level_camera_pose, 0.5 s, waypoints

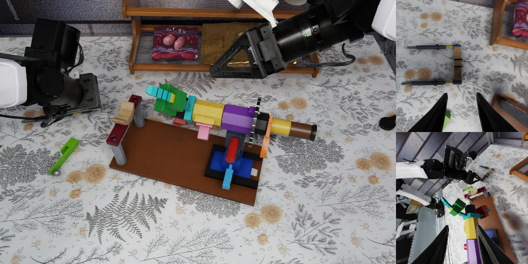R 43 332 365, -87 49 -2, 30 56 77, 49. L -243 513 460, -5 82 57, 98 -6 17, 53. Camera 590, 1 81 59, 100 -1 0
R511583341413549498530556577049 L439628365495582557598494517053

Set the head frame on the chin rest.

L438631367494581558598494518053
